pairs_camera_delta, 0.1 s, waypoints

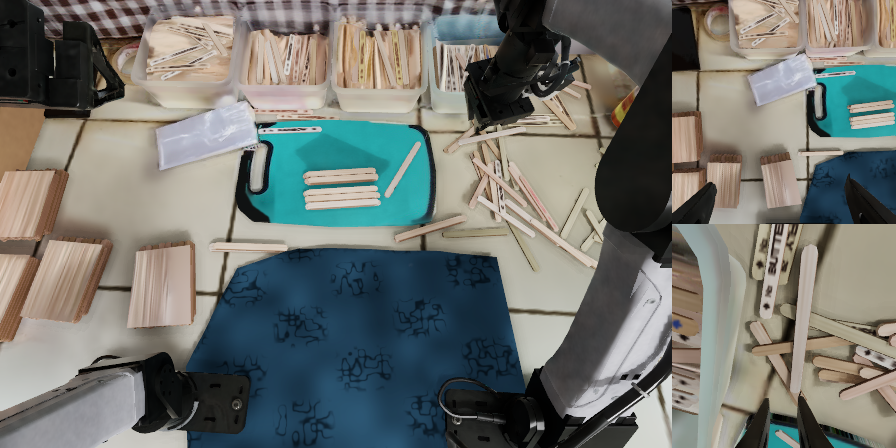R 234 -170 603, 2 28 96, 27 92 -28, 18. L -249 -126 332, 5 -9 99, 100 6 -5, 92. Camera 555, -2 -37 -93

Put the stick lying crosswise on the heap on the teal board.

R: position x=+10 y=-5 z=-3 rotation rx=+0.4 ry=+2.0 rz=+1.8 grip=+1 | L: position x=+0 y=+0 z=+0
